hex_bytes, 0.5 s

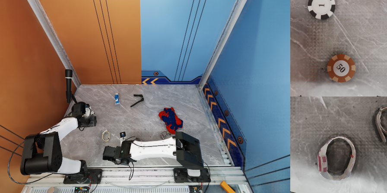R -96 771 235, -9 93 36, 96 -1 28, 98. L -374 795 449, -5 88 46, 99 0 11, 66. Camera 855, 1 75 66, 100 -1 0

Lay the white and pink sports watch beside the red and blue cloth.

7CF7F5A2C7F18037E70107D48059E48057FC7EE568
